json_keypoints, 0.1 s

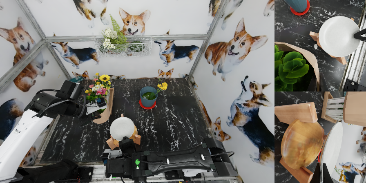R 130 11 179, 78 26 -57, 55 17 82, 5. L 217 140 275, 21 -49 -84, -95 -32 -5, 5. Camera -60 -50 794, 64 -1 -77, -2 -100 0
{"right": {"points": [36.2, -20.1, 247.4, 122.7, 8.3, 168.3, 136.5, 12.7, 189.0]}, "left": {"points": [191.7, 198.6, 376.3, 205.3, 135.6, 274.3, 228.6, 143.4, 275.6]}}

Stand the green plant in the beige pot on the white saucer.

{"right": {"points": [39.3, -25.0, 226.2, 125.4, 6.5, 148.1, 136.8, 9.1, 164.3]}, "left": {"points": [191.7, 198.6, 376.3, 207.4, 136.4, 274.4, 226.4, 142.7, 275.4]}}
